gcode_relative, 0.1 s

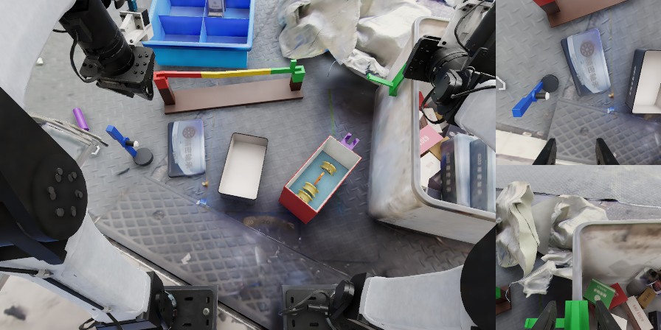R 452 -340 279, 85 -21 -47, -25 -97 -2, 34. L 376 204 253, 9 -2 -100, -18 -98 1, 34. Camera 56 4 659, 39 0 -92, -1 -100 0

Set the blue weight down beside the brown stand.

T1 G91 G1 X0.0 Y0.0 Z0.0 A0.0 B0.0 C0.0 S34.2
T2 G91 G1 X-1.5 Y8.9 Z-4.7 A0.3 B1.6 C-0.1 S33.7
